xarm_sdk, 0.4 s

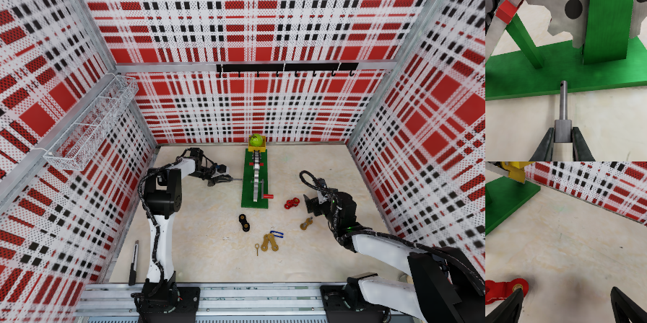R 351 -249 110, 89 11 -44, 24 -94 24, 86. L 474 128 48, 6 -87 -48, -97 7 -25, 17. Camera -50 52 806, 64 0 -77, -1 -100 -1
right.set_servo_cartesian([350.6, -248.8, 109.8, 151.2, -59.5, 39.5])
right.set_gripper_position(784)
left.set_servo_cartesian([473.8, 127.7, 47.7, -153.1, -57.2, -117.1])
left.set_gripper_position(157)

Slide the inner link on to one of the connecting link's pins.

right.set_servo_cartesian([298.4, -188.6, 90.6, 151.6, -42.1, 56.4])
right.set_gripper_position(771)
left.set_servo_cartesian([474.0, 127.8, 47.6, -153.2, -57.1, -116.9])
left.set_gripper_position(24)
